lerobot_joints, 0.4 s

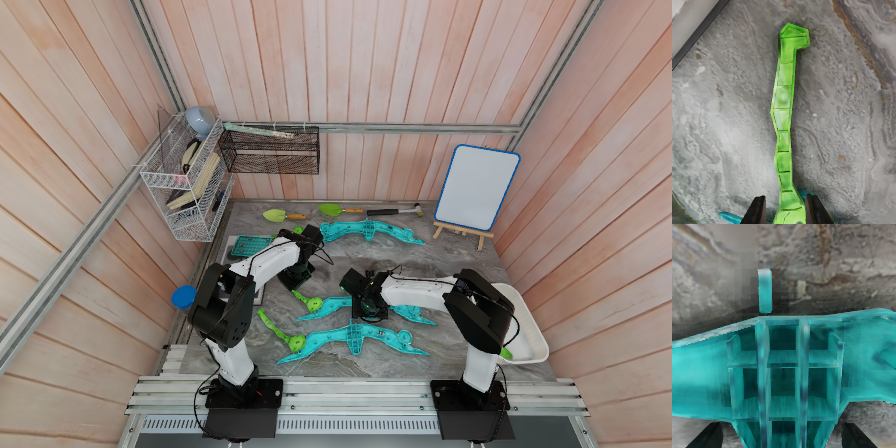R joints 53 108 64 -39 11 54, 235 -46 18, 21 -2 -98, -3 -100 1, 63. L joints -26 100 72 -60 -10 -73, 299 192 86, 10 15 -98, 73 -68 -3, 22. Camera -128 67 886, 65 -1 -76, 0 -100 1
{"right_j1.pos": 52.8, "right_j2.pos": 107.8, "right_j3.pos": 64.1, "right_j4.pos": -39.4, "right_j5.pos": 10.7, "right_j6.pos": 53.7, "right_grip.pos": 68, "left_j1.pos": -26.1, "left_j2.pos": 100.2, "left_j3.pos": 71.9, "left_j4.pos": -60.0, "left_j5.pos": -10.5, "left_j6.pos": -72.8, "left_grip.pos": 23}

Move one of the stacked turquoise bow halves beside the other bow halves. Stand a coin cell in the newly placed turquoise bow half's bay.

{"right_j1.pos": 53.0, "right_j2.pos": 104.4, "right_j3.pos": 67.5, "right_j4.pos": -46.5, "right_j5.pos": 10.1, "right_j6.pos": 54.0, "right_grip.pos": 69, "left_j1.pos": -21.8, "left_j2.pos": 104.9, "left_j3.pos": 78.8, "left_j4.pos": -65.1, "left_j5.pos": -10.2, "left_j6.pos": -47.6, "left_grip.pos": 23}
